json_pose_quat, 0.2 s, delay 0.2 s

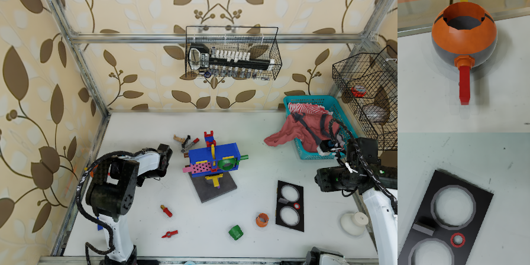R 237 -327 215, 46 7 -88, 13 -99 -1, 19. L 337 368 73, 19 85 -49, 97 -23 -1, 30. Camera -120 54 893, 63 2 -78, 1 -100 -2
{"right": {"position": [0.237, -0.327, 0.215], "rotation": [0.021, -0.969, -0.061, -0.239], "gripper": 0.019}, "left": {"position": [0.337, 0.368, 0.073], "rotation": [0.317, -0.679, -0.535, -0.391], "gripper": 0.030}}

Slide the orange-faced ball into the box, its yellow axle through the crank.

{"right": {"rotation": [0.020, -0.969, -0.061, -0.239]}, "left": {"position": [0.342, 0.390, 0.057], "rotation": [0.314, -0.680, -0.535, -0.390], "gripper": 0.031}}
